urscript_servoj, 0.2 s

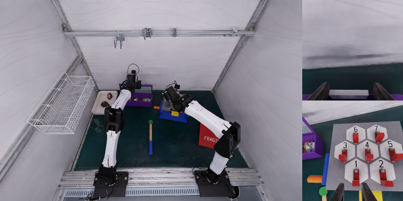R joints 40 103 101 -52 32 42, 406 -89 254, 71 -10 -69, -23 -97 -10, 25. L joints -11 141 132 -20 -6 -3, 677 188 195, 87 -8 -48, -9 -100 0, 57. Camera -133 64 887, 66 -1 -75, -2 -100 0
servoj([0.6902, 1.7961, 1.7568, -0.9156, 0.5580, 0.7360]) # right
rq_move(186) # right
servoj([-0.1985, 2.4628, 2.3016, -0.3492, -0.0967, -0.0491]) # left
rq_move(98) # left

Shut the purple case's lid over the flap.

servoj([-0.1985, 2.4629, 2.3214, -0.3577, -0.0976, -0.0474]) # left
rq_move(115) # left
